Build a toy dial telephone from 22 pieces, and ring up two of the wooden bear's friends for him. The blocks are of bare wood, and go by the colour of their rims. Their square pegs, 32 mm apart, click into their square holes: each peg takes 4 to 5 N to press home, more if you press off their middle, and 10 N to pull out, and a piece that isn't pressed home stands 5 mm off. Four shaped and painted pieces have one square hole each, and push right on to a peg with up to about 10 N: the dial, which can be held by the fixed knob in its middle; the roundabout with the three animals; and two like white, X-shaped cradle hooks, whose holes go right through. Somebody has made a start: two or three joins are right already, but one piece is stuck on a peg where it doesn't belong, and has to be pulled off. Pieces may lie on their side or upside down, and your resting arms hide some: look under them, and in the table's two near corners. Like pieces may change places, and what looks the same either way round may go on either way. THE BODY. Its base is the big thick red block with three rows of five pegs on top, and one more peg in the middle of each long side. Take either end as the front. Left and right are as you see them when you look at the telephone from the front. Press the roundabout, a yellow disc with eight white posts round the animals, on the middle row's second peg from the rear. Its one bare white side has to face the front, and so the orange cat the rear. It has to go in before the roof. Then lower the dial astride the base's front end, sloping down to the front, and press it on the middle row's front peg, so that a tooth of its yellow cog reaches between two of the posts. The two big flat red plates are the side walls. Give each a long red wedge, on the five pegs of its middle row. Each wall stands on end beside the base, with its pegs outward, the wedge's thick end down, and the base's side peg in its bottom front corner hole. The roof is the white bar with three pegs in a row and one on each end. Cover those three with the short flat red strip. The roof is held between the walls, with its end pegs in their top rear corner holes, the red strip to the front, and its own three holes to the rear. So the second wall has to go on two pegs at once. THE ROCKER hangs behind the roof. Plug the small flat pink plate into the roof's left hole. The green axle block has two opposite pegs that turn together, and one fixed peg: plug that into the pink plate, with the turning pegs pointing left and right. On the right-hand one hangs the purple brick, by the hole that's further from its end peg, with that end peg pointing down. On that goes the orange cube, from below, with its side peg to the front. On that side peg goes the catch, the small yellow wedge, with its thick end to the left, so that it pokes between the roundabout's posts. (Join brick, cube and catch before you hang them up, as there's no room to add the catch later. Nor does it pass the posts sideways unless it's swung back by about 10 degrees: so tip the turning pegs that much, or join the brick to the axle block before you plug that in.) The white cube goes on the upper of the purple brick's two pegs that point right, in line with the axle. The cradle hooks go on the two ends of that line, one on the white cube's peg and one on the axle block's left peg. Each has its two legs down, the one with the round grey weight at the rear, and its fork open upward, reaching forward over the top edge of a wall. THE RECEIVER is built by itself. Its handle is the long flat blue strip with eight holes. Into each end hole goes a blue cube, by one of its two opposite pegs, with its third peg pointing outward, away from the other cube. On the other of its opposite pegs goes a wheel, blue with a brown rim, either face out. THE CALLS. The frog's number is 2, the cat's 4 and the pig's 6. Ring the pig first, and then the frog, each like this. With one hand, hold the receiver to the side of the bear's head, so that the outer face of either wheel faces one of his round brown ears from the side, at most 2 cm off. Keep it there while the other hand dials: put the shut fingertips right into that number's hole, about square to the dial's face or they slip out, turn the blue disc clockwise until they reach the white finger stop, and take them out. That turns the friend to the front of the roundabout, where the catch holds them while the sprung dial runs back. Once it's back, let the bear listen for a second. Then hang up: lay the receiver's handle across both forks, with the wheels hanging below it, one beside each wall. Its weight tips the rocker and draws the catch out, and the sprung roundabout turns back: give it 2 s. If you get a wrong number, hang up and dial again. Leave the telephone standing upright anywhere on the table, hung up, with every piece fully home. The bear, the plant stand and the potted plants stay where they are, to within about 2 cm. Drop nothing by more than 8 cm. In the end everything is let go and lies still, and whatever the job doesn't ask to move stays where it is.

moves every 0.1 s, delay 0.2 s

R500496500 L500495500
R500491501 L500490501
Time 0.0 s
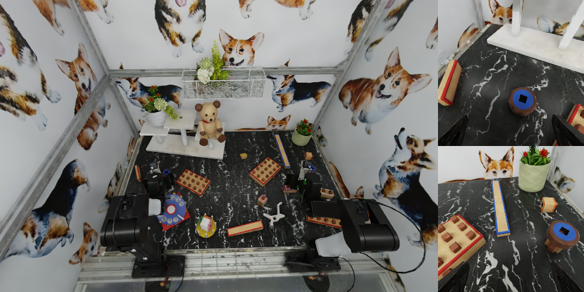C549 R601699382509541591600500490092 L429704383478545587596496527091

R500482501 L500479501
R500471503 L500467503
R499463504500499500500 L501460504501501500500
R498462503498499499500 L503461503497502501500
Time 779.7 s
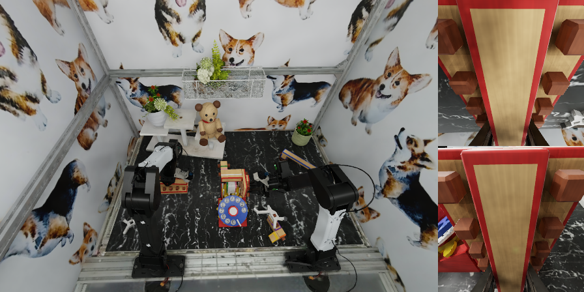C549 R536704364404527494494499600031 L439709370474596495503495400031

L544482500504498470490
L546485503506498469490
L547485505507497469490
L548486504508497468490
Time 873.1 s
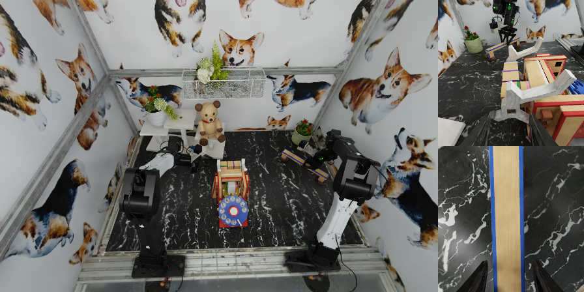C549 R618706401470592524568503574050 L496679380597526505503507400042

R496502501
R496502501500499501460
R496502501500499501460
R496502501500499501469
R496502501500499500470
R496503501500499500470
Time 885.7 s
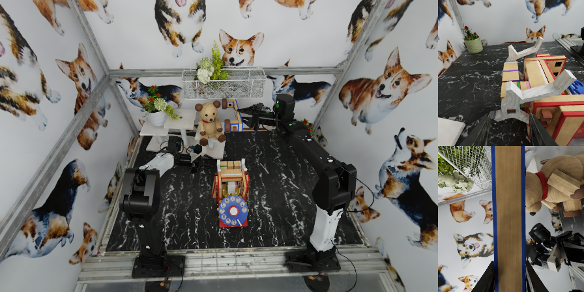C549 R525630411407507535498597476031 L496679380597526505503507400042

hold
L496499500499499502500
L492498499499499504500
L486496496497498509490
L483493493498497513490
L480494486497498519480
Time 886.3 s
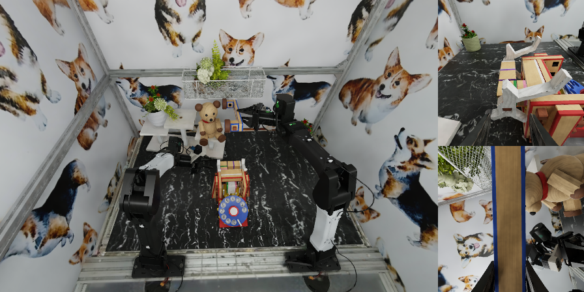C549 R525630411407507535498597476031 L496679379596526504503504400042

L480496476495499523485
L484499468494501527480
L487503462493503529487
L490508459494504530489
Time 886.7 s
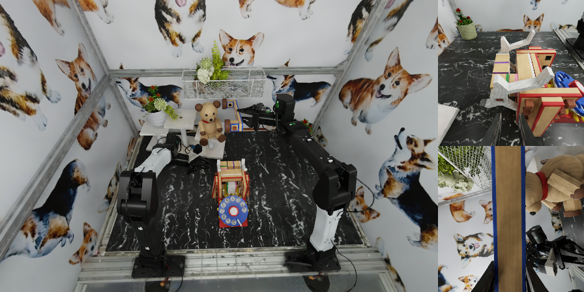C549 R525630411407507535499597476031 L492677374591541503503500400015

L493511459494505531500
L493513460496504531500
L491514463497503532500
L489516467499500532500
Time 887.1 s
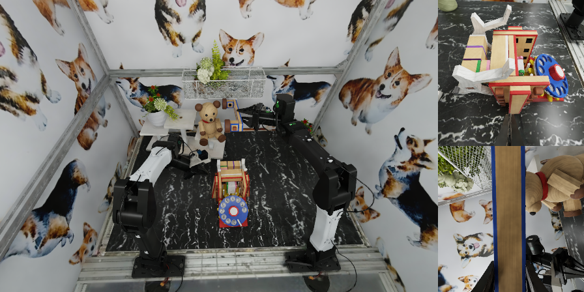C549 R525630411407507535499597477031 L490677364580560497500495400000

L488518469500498532500
L486520474503495532500
L486518479506493532500
L485515485510491530500
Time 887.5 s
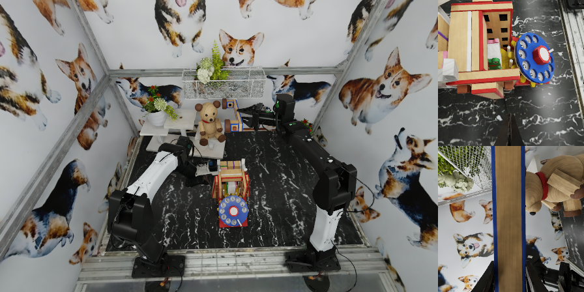C549 R525630411407507535499597477031 L491680352560580493495495400000

L485513490513489529500
L487510496516487527500
L489507500519487525500
L494505503522486522500
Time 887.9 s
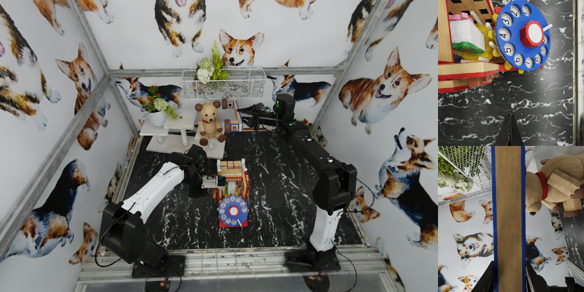C549 R525630411407507535499597477031 L491685342533594501497502400000

L497504505524485520500
L509506505525486517500
L520507505526487515500
L519506508522488510500
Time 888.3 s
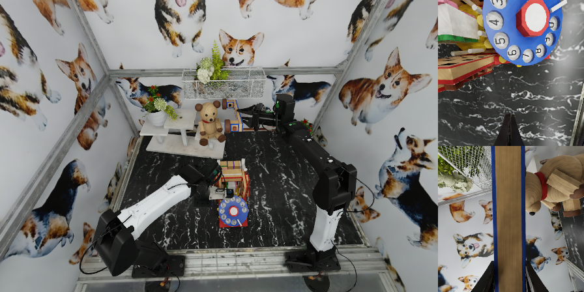C549 R525630411407507535499597476031 L492688337513597518499518402000

L519508509519489507500
L516509509517489505500
L517509507516492504500
L515507505513494503500
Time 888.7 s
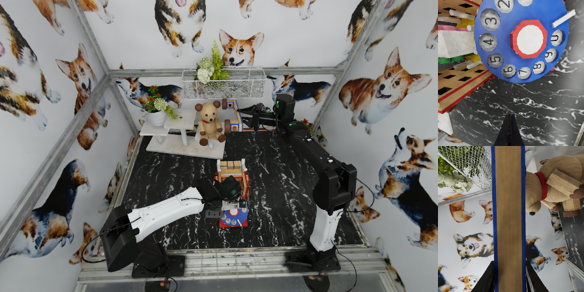C549 R525630411407507535499597476031 L500690333504594533499533405000

L511507509512494502500
L508507511511494502500
L506509511510495502500
L506509510509496502500
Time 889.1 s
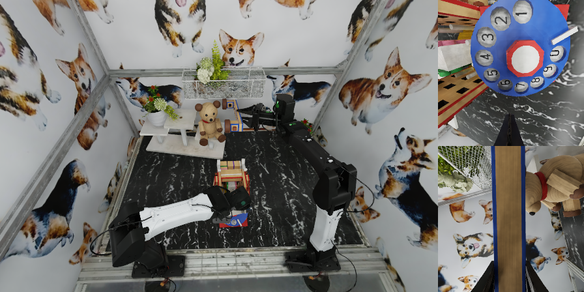C549 R525630411407507535499597476031 L505693332500591542501542409000

L504507510508496502500
L503506512507497501500
L501506513506497501500
L499508514506497501500
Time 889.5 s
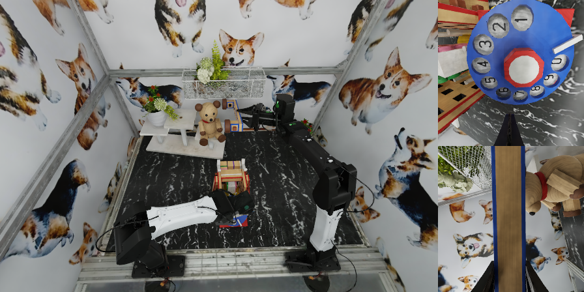C549 R525630411407507535499597476031 L507696332499590544502544410000

L499506513506497502500
L499504512506498502500
L499502511505498502500
L498501511505498502500
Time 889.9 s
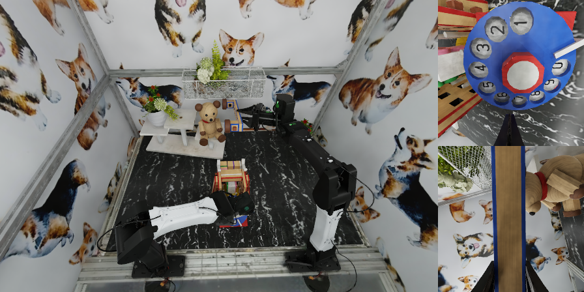C549 R525630411407507535499597476031 L508698332500589545502545411000

L497501510505498503500
L497501510505498503500
L497501510505498503500
L497501510505498503500
L497501510505498503500
L497501509504498502500
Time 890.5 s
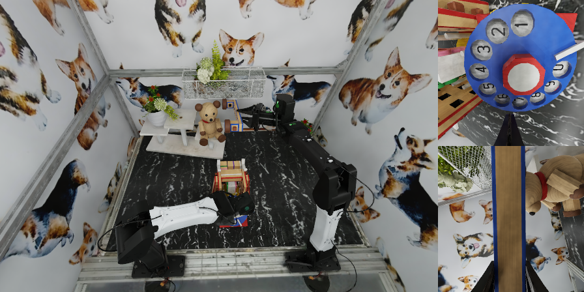C549 R525630411407507535499597476031 L508698333500589546503546411000

L498500507503498501500
L499499505
L499500503
L499500502
